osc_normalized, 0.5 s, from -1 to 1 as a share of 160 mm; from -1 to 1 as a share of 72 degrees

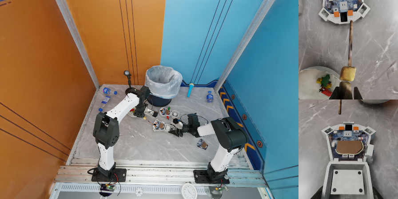R 303 -89 19, 22 85 -48, 97 -24 1, 54. L 343 119 130, 8 -10 -99, -94 33 -11, 19. Camera -119 75 865, 64 0 -77, 1 -100 1

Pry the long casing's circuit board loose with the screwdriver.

[0.000, 0.000, 0.002, 0.000, 0.000, 0.000, 0.73, -0.007, -0.057, -0.014, 0.028, -0.008, 0.000, 1.00]
